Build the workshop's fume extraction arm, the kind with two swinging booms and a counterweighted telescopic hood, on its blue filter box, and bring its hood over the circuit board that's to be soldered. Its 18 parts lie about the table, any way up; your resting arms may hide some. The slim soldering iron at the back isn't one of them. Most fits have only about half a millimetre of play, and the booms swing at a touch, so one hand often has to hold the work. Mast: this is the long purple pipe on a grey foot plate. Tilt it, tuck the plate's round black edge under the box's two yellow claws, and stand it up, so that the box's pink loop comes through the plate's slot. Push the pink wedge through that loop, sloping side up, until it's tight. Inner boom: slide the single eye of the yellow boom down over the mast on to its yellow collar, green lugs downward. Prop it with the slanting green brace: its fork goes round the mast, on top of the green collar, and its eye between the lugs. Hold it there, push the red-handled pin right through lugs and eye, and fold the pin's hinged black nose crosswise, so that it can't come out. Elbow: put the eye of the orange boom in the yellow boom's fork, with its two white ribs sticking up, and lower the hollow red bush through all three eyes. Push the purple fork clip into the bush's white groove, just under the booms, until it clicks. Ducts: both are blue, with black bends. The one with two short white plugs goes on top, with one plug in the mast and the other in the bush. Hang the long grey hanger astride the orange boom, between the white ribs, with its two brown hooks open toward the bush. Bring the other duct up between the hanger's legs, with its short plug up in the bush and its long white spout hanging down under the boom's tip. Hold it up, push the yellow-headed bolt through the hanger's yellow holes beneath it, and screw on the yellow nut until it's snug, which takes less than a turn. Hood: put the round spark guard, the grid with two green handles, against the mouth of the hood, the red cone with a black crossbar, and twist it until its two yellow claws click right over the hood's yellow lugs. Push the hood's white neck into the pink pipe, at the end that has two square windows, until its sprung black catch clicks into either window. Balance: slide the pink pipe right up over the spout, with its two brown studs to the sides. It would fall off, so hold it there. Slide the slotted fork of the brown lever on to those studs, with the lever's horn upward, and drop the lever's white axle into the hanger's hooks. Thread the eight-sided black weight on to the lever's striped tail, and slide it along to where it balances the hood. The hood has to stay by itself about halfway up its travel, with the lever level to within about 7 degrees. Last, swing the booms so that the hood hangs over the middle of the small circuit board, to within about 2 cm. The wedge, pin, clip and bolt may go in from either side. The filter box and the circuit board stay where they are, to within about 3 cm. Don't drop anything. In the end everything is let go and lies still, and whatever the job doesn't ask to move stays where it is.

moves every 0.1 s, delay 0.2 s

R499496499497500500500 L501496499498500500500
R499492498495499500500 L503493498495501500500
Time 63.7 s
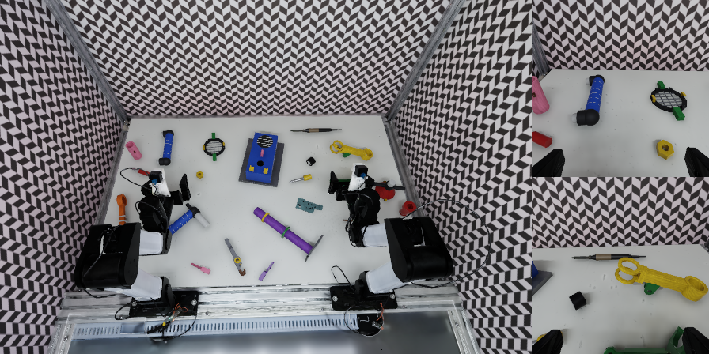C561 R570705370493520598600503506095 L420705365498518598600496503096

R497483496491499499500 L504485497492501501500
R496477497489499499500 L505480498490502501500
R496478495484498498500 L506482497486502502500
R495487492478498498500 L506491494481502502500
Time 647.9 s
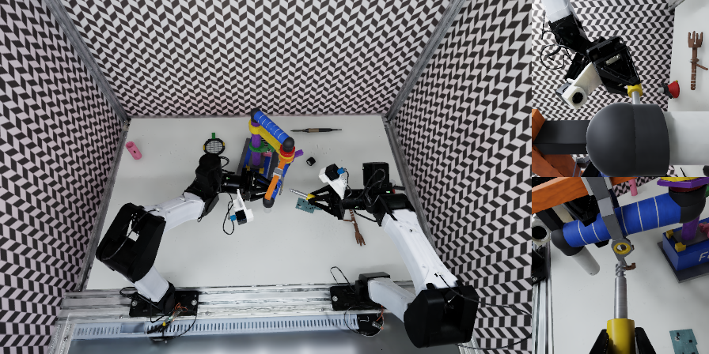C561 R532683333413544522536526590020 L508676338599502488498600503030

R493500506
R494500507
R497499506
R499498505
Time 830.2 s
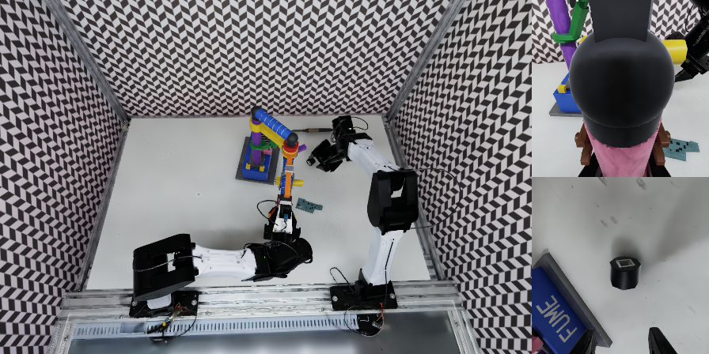C561 R546718388462588529562548437043 L514695332511523597599500489033

R509503512498505493500
R507503511499505494500
R506501508499504495500
R505499507499504496500
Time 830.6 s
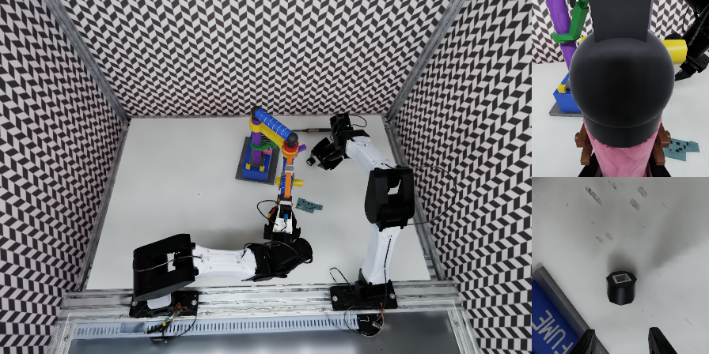C561 R548720391468590529563543435043 L514695332511523597599500489033

R504497507500503498500
R503497507500503498500
R503498506
R503498506
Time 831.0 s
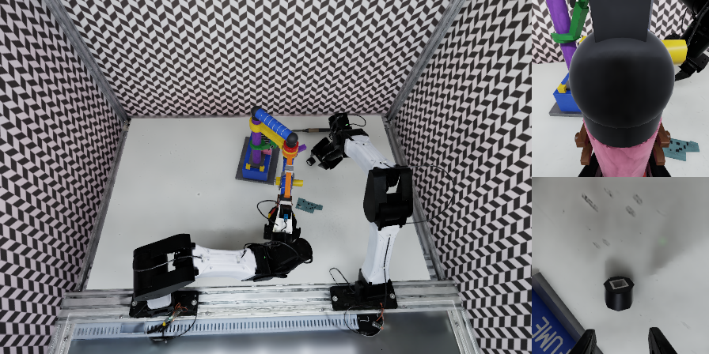C561 R548720391471591529563541434043 L514695332511523597599500489033

R502498505
R501499502
hold
hold
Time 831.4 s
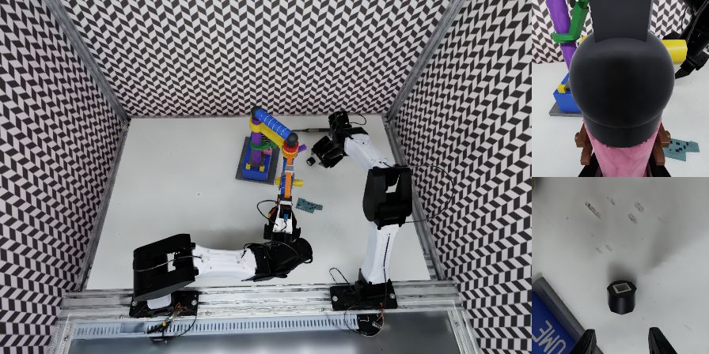C561 R549720392472592529562540433043 L514695332511523597599500489033

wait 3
R498504502
R497509503
R495513505
R495514507
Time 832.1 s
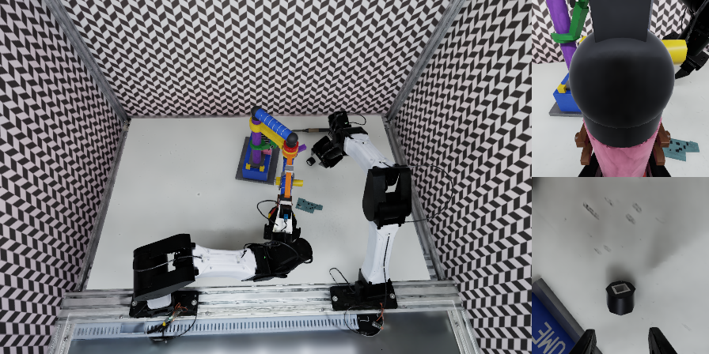C561 R549720392473592529562539432043 L514695332511523597599500489033

R495514508
R496512509
R497508507503500501500
R498507507
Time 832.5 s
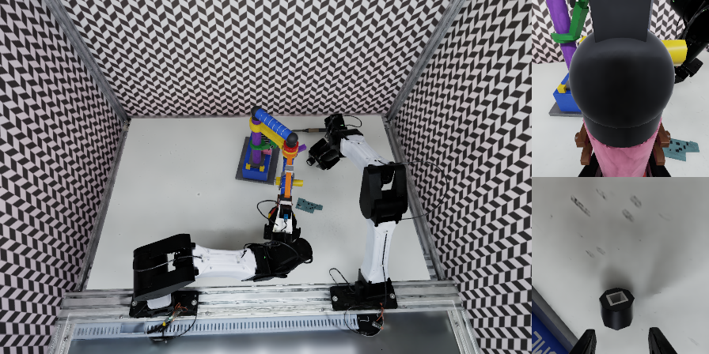C561 R547725393473592527563538432043 L514695332511523597599500489033

R498507506
R497510505
R498510503
R497509503
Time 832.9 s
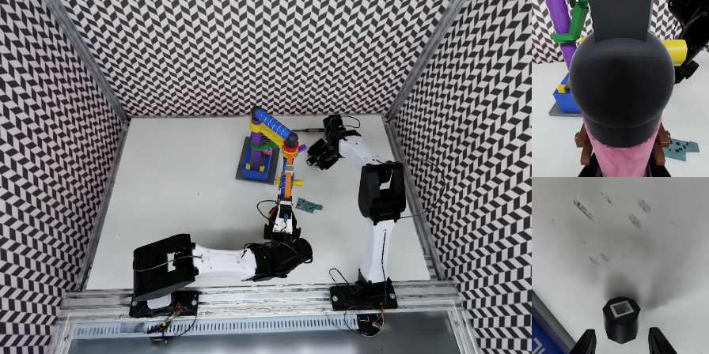C561 R547727395473592529562539432043 L514695332511523597599500489033

R498509504
R498509504
R498507503
R499504502
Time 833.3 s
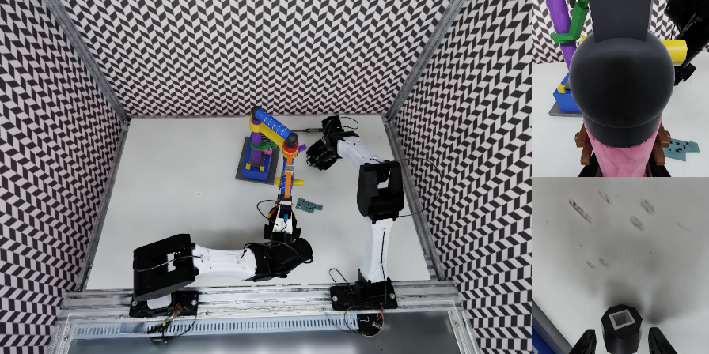C561 R546729395473592529562539432043 L514695332511523597599500489033

R499501502
R499500502
hold
hold
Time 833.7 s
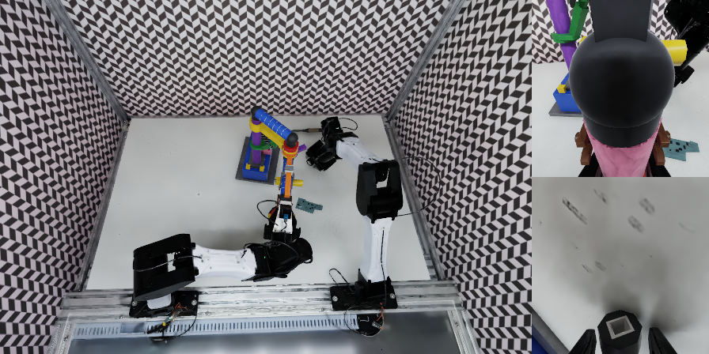C561 R546730395473592528562539432043 L514695332511523597599500489033

hold
R500502498
R500502497
R500501498
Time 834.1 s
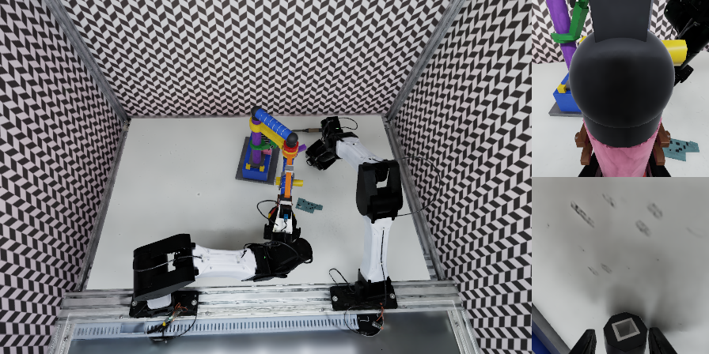C561 R545730396472591530562541433043 L514695332511523597599500489033

hold
hold
R500499499500500500460
R500499499500500500460
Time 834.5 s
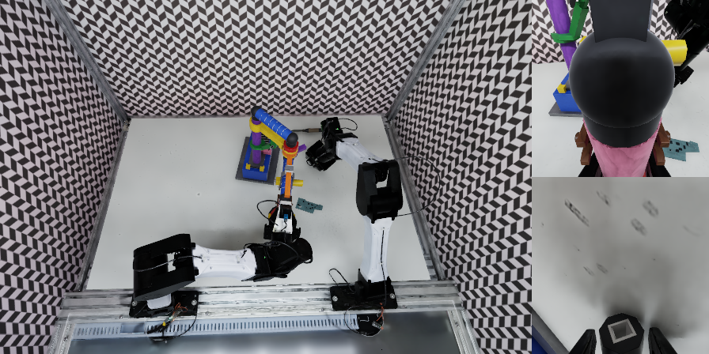C561 R546731396472592529562540433043 L514695332511523597599500489033

R500499500500500500470
R500499500500500500470
R500499500500500500470
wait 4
L500503500
L500506500
L500508501
L499510500
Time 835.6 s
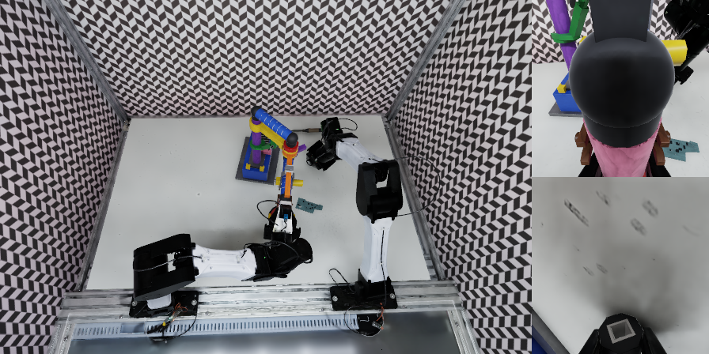C561 R546731396473592529562540433031 L514695332511522597599499489033

L498513500
L497514499
L496514499500501503490
L495514499500501504490
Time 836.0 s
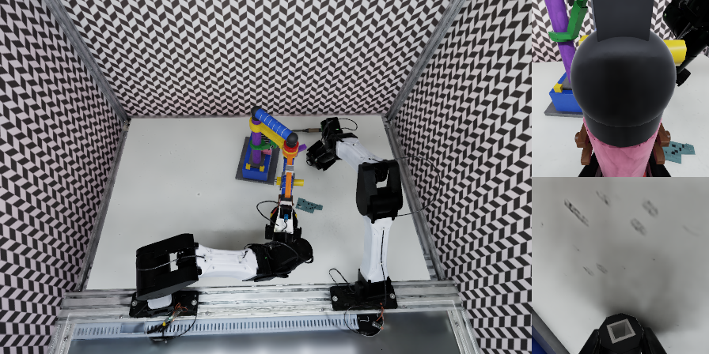C561 R546731396473592529562540433031 L516696332511521597599496489033

L495514499499501504490
L496514499499500505490
L496514499499500505490
L496514499499501505490
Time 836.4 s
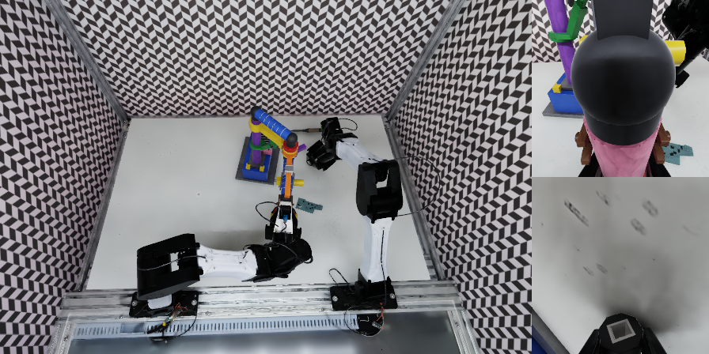C561 R546731396473592529562540433031 L516696332512520597599495489033

L496513499498501505490
L496513498498501505490
L497513499498501505490
L497513499498501505490
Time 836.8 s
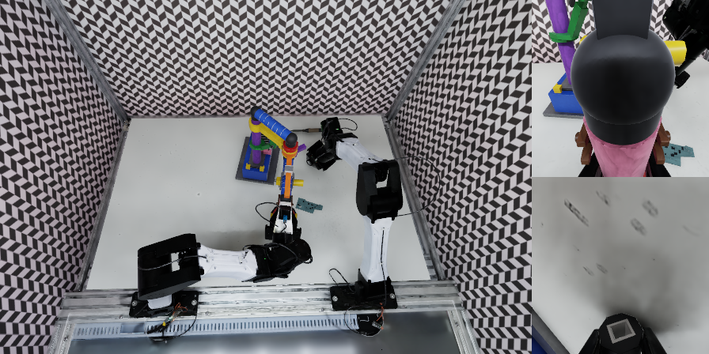C561 R546731396473592529562540433031 L515696333512520597599495489033

L497511498498501504490
L499504499
L503489501501500497490
L505485501501500495490
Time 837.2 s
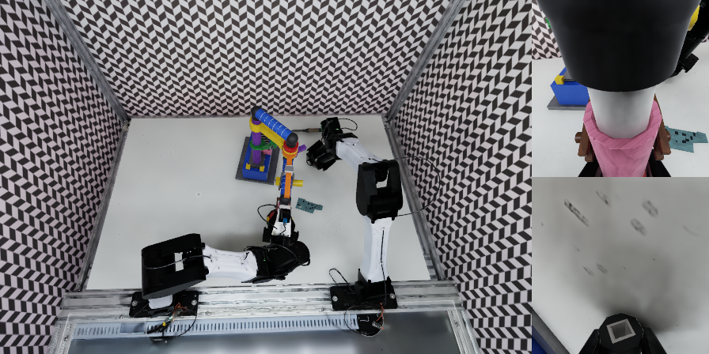C561 R546731396473592529562540433031 L514703332511523597599503488033

L504485501501500495490
R500492499 L504485501501500495490
R500485499 L504486501502500495490
R508472497502498502490 L503486501502499496490
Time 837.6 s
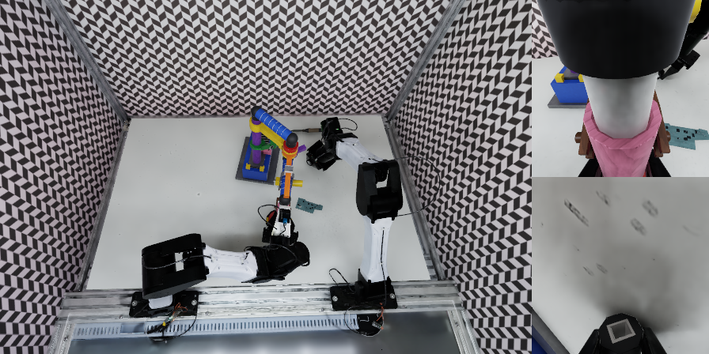C561 R546731396473592529562540433031 L513703332511524596599503488033

R517460497505496504490 L503488501501499496490
R527443495512490508490 L502491501501499497490
R535433493516486512490 L499496501
R532434487518482514490 L498500500
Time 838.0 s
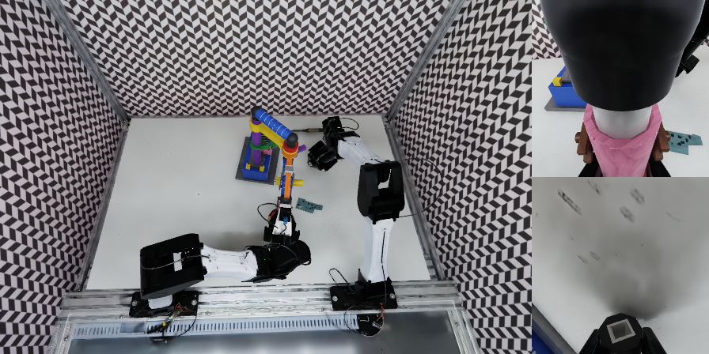C561 R547727393471592527563539433031 L515700332512523597599500488033

R522440484518479515490 L498502500
R504449481518476516490 L498502500
R492453480518474517490 L498502500
R480455479519474517490 L498502500
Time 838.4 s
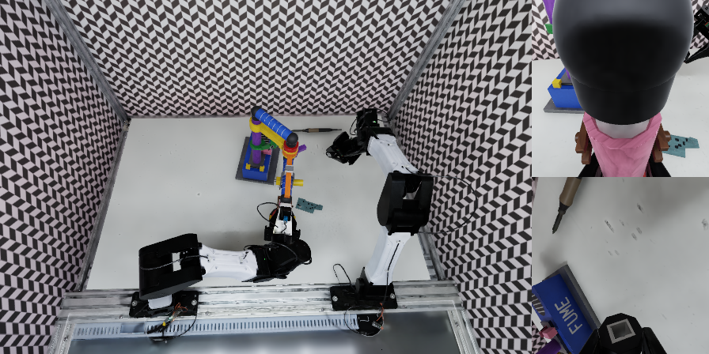C561 R561708391457583536564556447031 L515699332512523597599499488033

R474454479520475518490 L498502500
R467457480520477518490 L498502500
R462459482520478518490 L499502500
R467467488517482515490 L499502500
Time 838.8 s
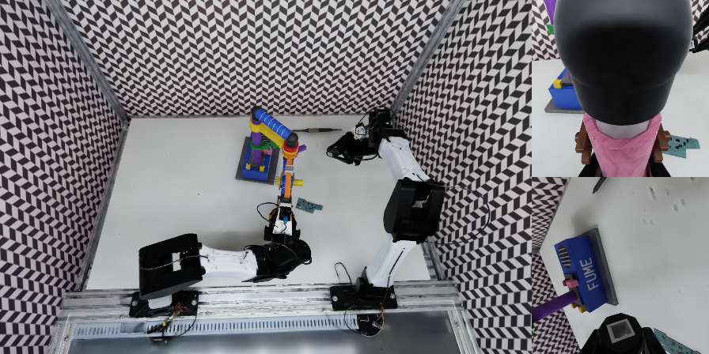C561 R557699385440573534564569466031 L515699332512522597599499488033

R464470491517484514490 L499502500
R458472491518484513490 L499502500
R456473490518484513490 L499502500
R454472492519485514490 L499502500
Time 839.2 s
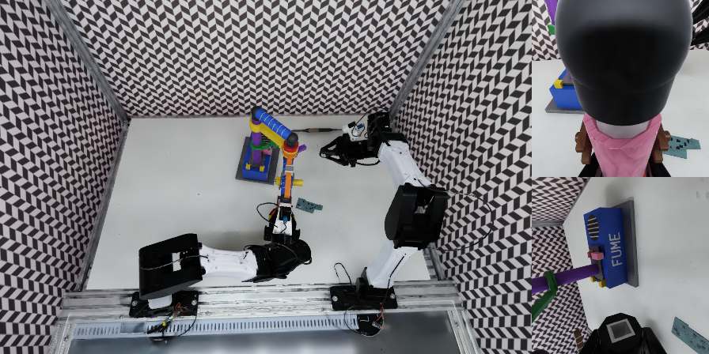C561 R549692380426561530558579482031 L515699332511522597599499489033

R455473494519486514490 L499502500
R463476496516489512490 L499502500
R469476499515491511490 L499502500
R476476500514492510490
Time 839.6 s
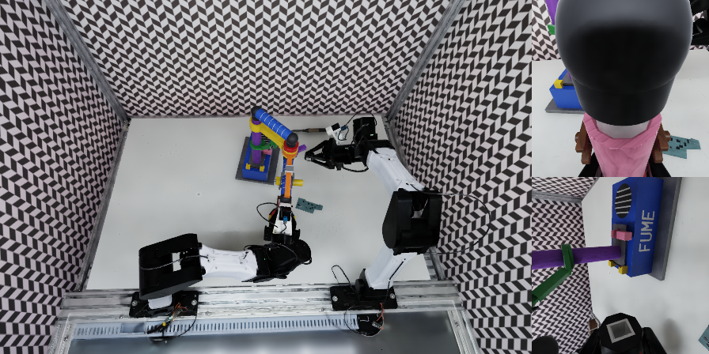C561 R534690374417550524551586498031 L515699332511522597599499489033

R479478500512493509490
R480479499511494508490
R481480498511494508490
R482482497510494508490
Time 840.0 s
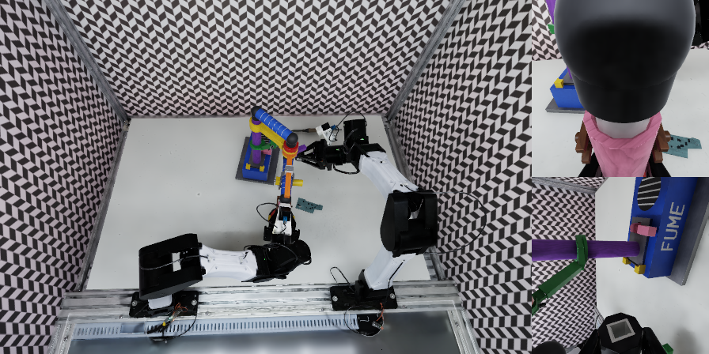C561 R527689373413544522546589506031 L514699332511522597599499489033

R487481499510495507490
R488481499510495506490
R489481499509495506490
R488482497509495506490
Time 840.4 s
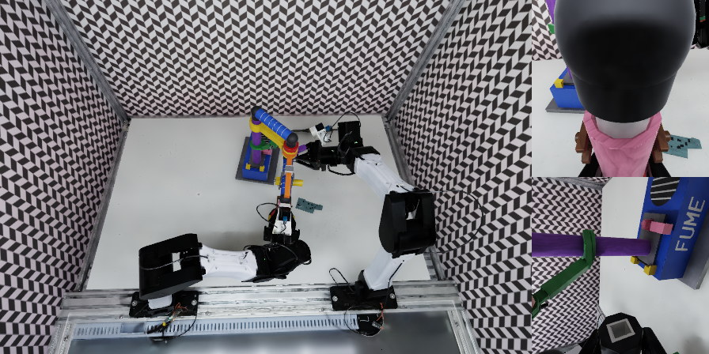C561 R522688373411541521543590509031 L514699332511522597599499489033

R488483497509495506490
R488483497509495506490
R488482497509495507490
R491482498509496506490
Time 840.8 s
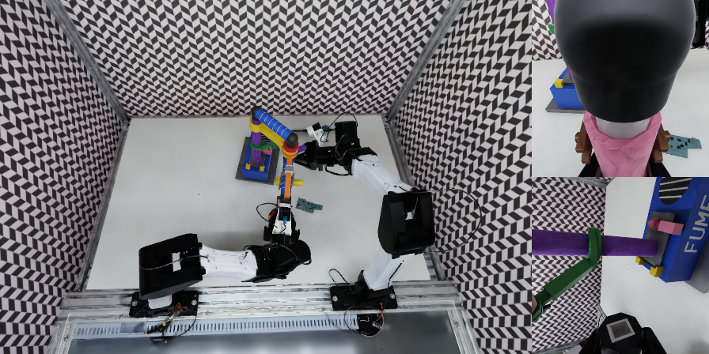C561 R520688372410539520542590511031 L514699332511522597599499489033

R493483498508496506490
R496482499508496505490
R497482499508496505490
R497483498508496505490
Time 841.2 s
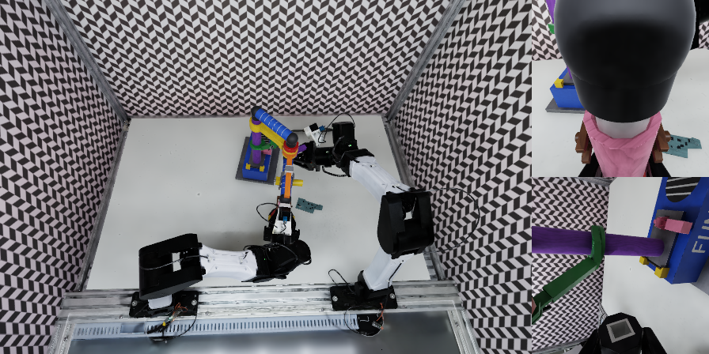C561 R518688372409538520540591512031 L514699332511522597599499489033

R497483499508497504490
R498485499507497504490
R498489499505498503490
R499492500504498502490
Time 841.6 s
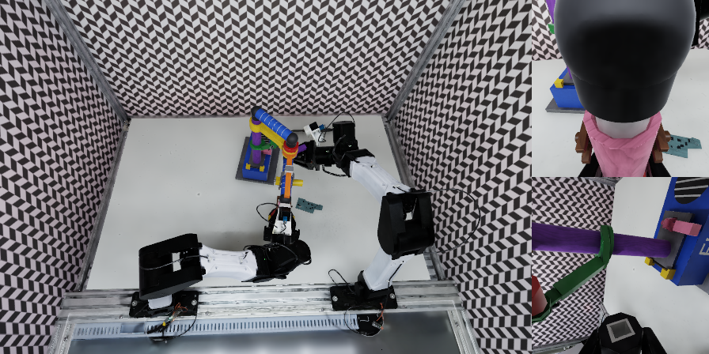C561 R517686372408535519538591515031 L514699332511522597599499489033

R499493500503499502490
R499493500
R500494500
R500494500
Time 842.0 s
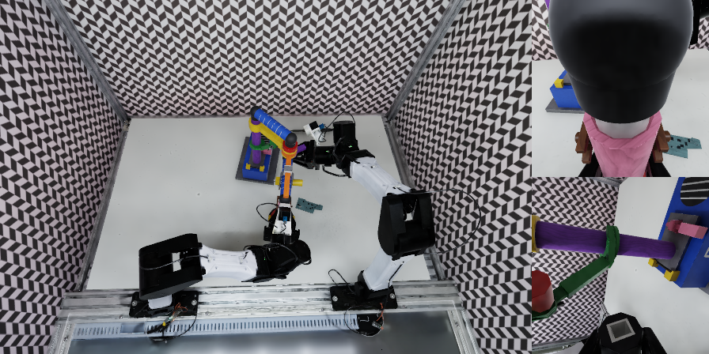C561 R517685372408534519537591517031 L514699332511522597599499489033

R500495500
R500495500
R500496500
R500496500
R500497500
R500497500
R500497500
R500497500
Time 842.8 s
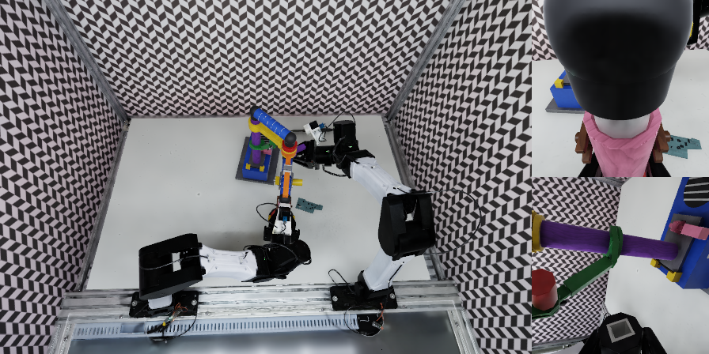C561 R517684372407533519536592518031 L514699332511522597599499489033

R499497499
R499498500
R500498500
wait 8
R499496501501499497490
R500494502502499494490
R500494502501500495490
R500494503502500496490
R499493503503500497490
R499493504503500498490
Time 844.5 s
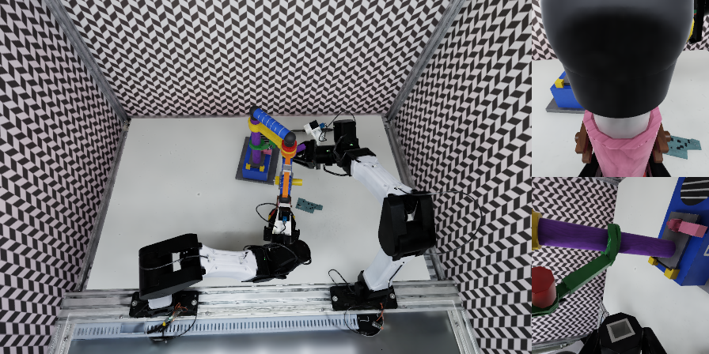C561 R517684371408535519538591517031 L514699332511522597599498489033

R498493504503500498490
R498493504503500498490
R498493504
R498493504
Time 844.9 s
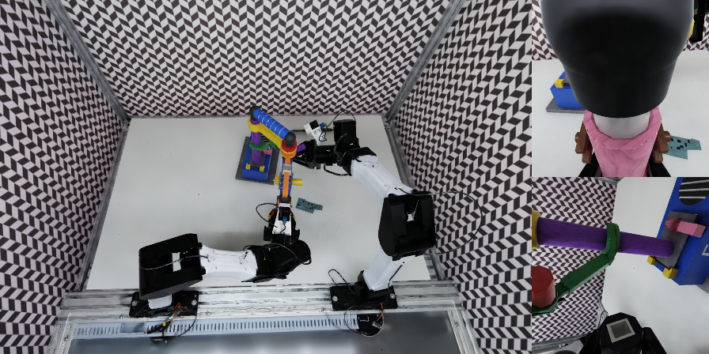C561 R518684371409536519540590518031 L514699332511522597599498489033

R497493503
R497493503
R497493503
R497493503
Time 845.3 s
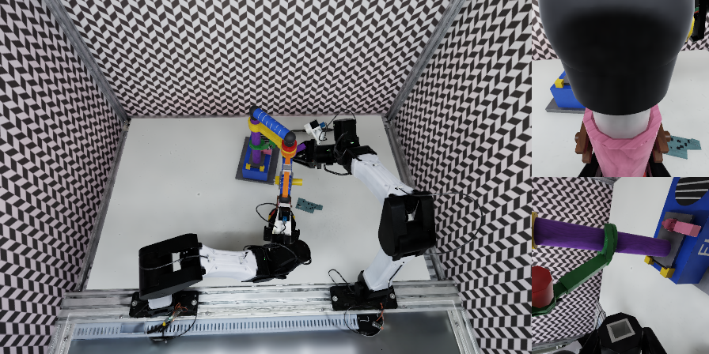C561 R518684371410538519541589517031 L514699332511522597599498489033

R497494502
R497494502
R497494502
R497494502
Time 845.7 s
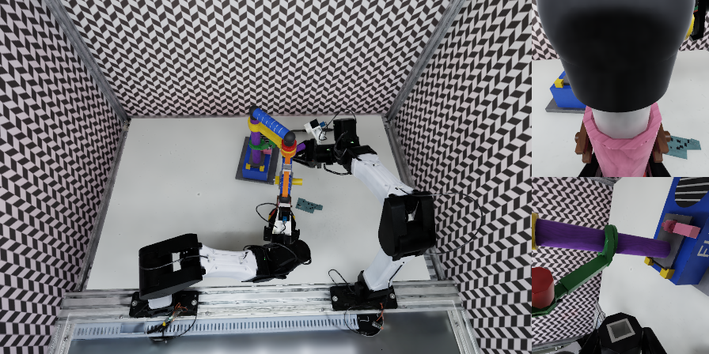C561 R518684372410538519542589518031 L514699332511522597599498489033

R497495501
R498495501
R498496501
R498496501
R499496500
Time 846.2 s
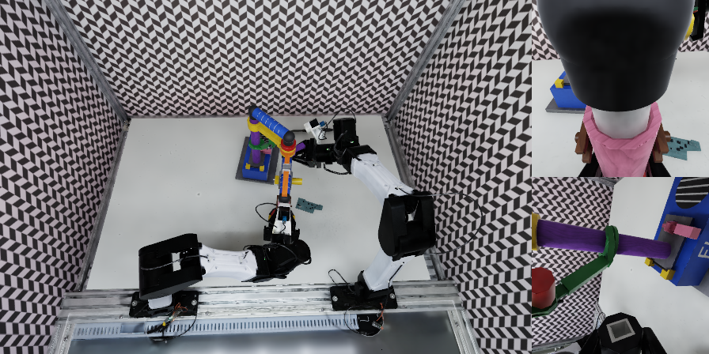C561 R518684372410538520542589518031 L514699332511522597599498489033

R499497500 L500502499
R499497500 L501502499
R499497500 L501502499
R499498500 L501502499
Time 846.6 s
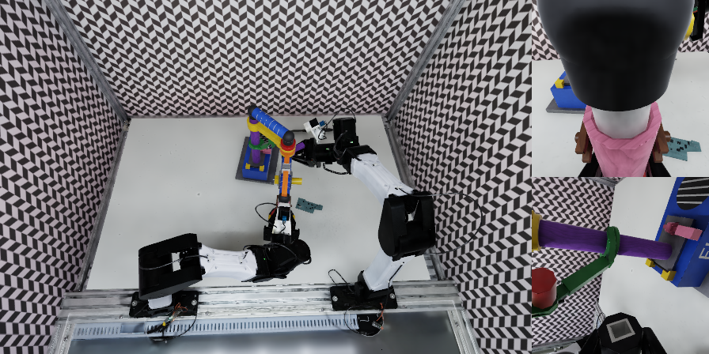C561 R517683372410538520542589519031 L514699332511521597599498490033

R499498500 L501502499
R500498500 L501502499
L500502499
L501502499
L501502499
hold
L500502499
L500502500
hold
R500502499495500501490
R501505500491500502490 L500502499
R502506500490501502490 L500502499
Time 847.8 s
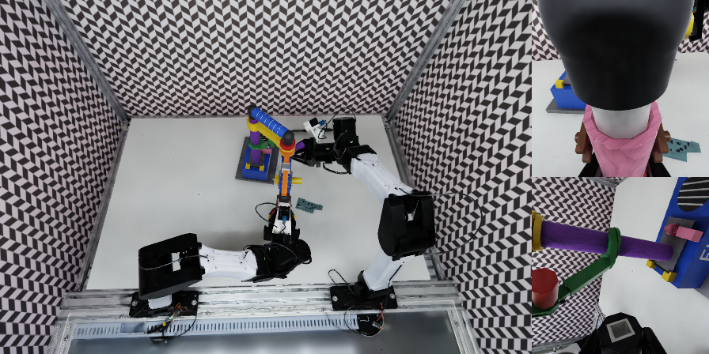C561 R517683372409537520541589520031 L514698333511521597599497490033

R503510500486501501490 L500503499
R503521497481502500490 L500503499
R506532496478504497490 L499496501501499497490
R507531496480505497490 L499496501501499497490
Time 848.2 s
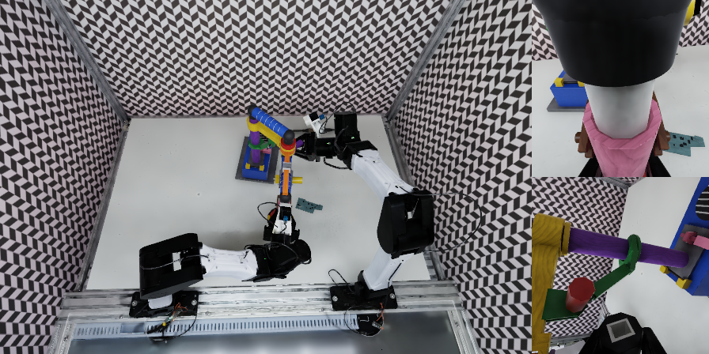C561 R516678374407532518536591523031 L514700332511523597599501489033

R507531496481505496490 L499496501501499497490
R507531497482505496490 L500497500
R508531497483505495490 L500497500
R508531497483506495490 L500497501
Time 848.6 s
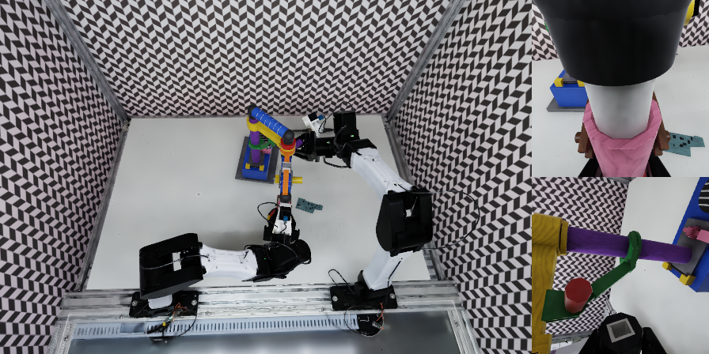C561 R516678374406532515534592519031 L514700332511523597599501489033

R508530497485506495490 L500497501
R507528498487505495490 L500496501
R506527498490504495490 L500495501501499497490
R506526499492504495490 L500495501501499497490
